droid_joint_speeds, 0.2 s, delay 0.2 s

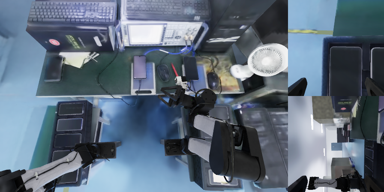R joints -13 83 10 68 -82 86, 245 -108 435, 35 94 0, -2 1 -100, 91. L joints 123 109 24 24 6 31, -151 487 190, -17 44 -88, 98 3 -18, 91. Camera 58 -6 997, 30 -3 -95, -4 -100 2

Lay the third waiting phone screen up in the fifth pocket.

[0.00, 0.00, 0.00, 0.00, 0.00, 0.00, 0.00, 0.00, -0.01, -0.01, 0.01, 0.01, 0.00, 0.00]
